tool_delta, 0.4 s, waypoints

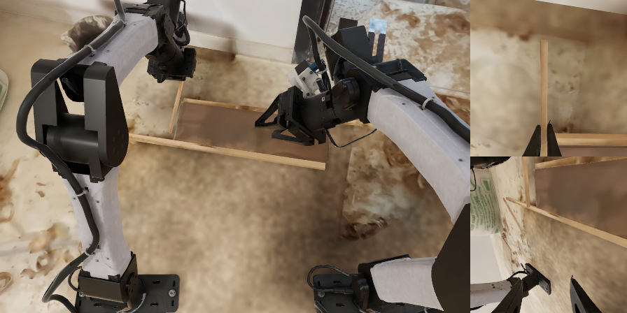R 38 553 290, -74 67 9, 67 74 -10, 45. L -160 663 495, 7 96 26, 99 -3 -14, 5. Camera 704, -4 92 39, 100 5 0

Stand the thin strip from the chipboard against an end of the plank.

R503497491501502500501 L504489511503500501495
